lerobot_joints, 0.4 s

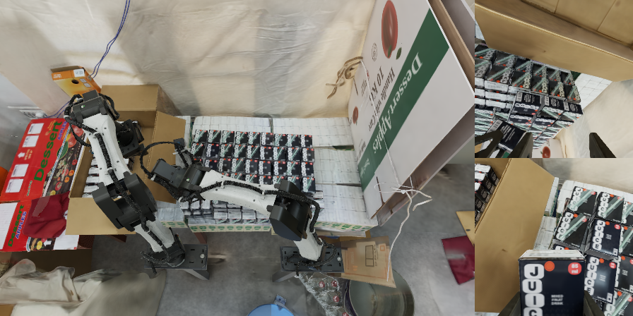R joints 70 115 101 -47 37 46, 260 192 246, 70 15 -70, 24 -97 3, 48. L joints 29 99 102 -88 19 -84, 308 338 291, 22 -24 -95, 91 39 11, 49. Camera -124 21 1041, 47 1 -88, 2 -100 0
{"right_j1.pos": 70.3, "right_j2.pos": 115.4, "right_j3.pos": 101.2, "right_j4.pos": -47.2, "right_j5.pos": 37.4, "right_j6.pos": 45.6, "right_grip.pos": 51, "left_j1.pos": 28.8, "left_j2.pos": 99.2, "left_j3.pos": 101.7, "left_j4.pos": -88.1, "left_j5.pos": 18.6, "left_j6.pos": -84.2, "left_grip.pos": 52}

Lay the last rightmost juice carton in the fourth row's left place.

{"right_j1.pos": 69.8, "right_j2.pos": 125.4, "right_j3.pos": 119.0, "right_j4.pos": -73.4, "right_j5.pos": 26.4, "right_j6.pos": 62.4, "right_grip.pos": 46, "left_j1.pos": 28.8, "left_j2.pos": 99.2, "left_j3.pos": 101.7, "left_j4.pos": -88.1, "left_j5.pos": 18.6, "left_j6.pos": -84.2, "left_grip.pos": 53}
